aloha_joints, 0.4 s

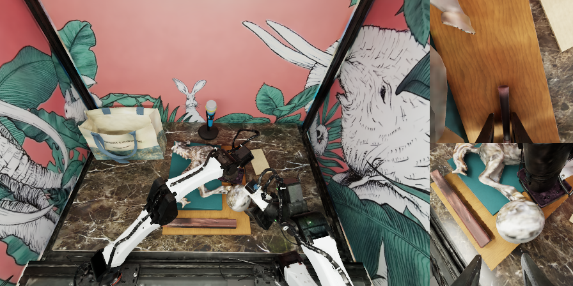R joints 14 40 45 -56 -25 -27, 178 -188 196, 45 54 -71, 76 -65 -1, 44. L joints -53 151 147 -68 -10 -38, 366 -139 63, 32 -13 -94, -25 -97 5, 19. Camera -123 -61 900, 64 0 -77, 1 -100 1
[-0.919, 2.644, 2.565, -1.182, -0.183, -0.658, 0.20, 0.244, 0.692, 0.778, -0.982, -0.438, -0.475, 0.48]

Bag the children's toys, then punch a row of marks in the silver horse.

[-0.920, 2.646, 2.605, -1.186, -0.183, -0.661, 0.16, 0.244, 0.692, 0.778, -0.982, -0.438, -0.475, 0.48]
